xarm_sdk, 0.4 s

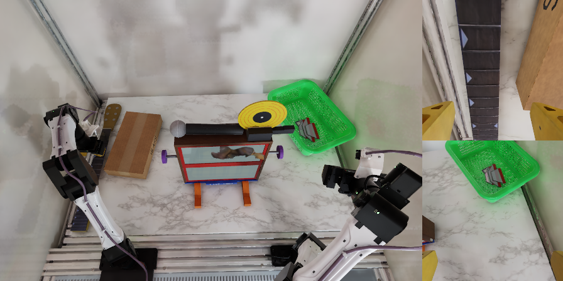R 176 -383 343, 75 -15 -65, -20 -98 -1, 92. L 386 493 103, -4 -1 -100, -4 -100 1, 57. Camera -104 1 986, 52 0 -85, -2 -100 -1
right.set_servo_cartesian([176.3, -383.2, 342.7, -179.5, -49.6, -11.7])
right.set_gripper_position(845)
left.set_servo_cartesian([386.1, 493.5, 103.2, 179.3, 2.1, -2.6])
left.set_gripper_position(521)

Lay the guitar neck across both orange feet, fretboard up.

right.set_servo_cartesian([176.3, -383.2, 342.7, -179.4, -49.5, -11.7])
right.set_gripper_position(850)
left.set_servo_cartesian([393.9, 503.0, 100.5, 180.7, 1.0, -3.1])
left.set_gripper_position(529)
